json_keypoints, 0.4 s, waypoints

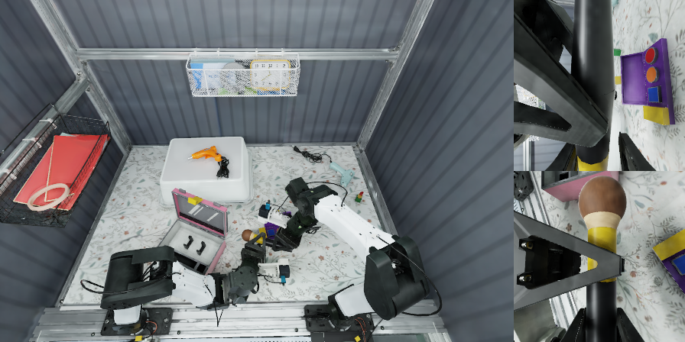R 181 -124 127, -19 53 -83, 84 -35 -41, 24. L 201 -78 117, 91 -39 -14, -15 -1 -99, 35. Camera -133 -60 867, 64 0 -77, -2 -100 -1
{"right": {"points": [203.1, -186.8, 227.0, 162.3, -115.9, 136.6, 199.0, -131.4, 118.4]}, "left": {"points": [91.6, -30.6, 133.1, 196.5, -78.1, 89.7, 204.8, -77.6, 143.8]}}

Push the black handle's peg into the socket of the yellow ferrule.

{"right": {"points": [204.7, -188.3, 225.7, 174.9, -125.2, 127.6, 191.7, -132.6, 119.8]}, "left": {"points": [93.5, -28.4, 131.5, 195.1, -83.1, 88.8, 203.4, -82.7, 142.3]}}
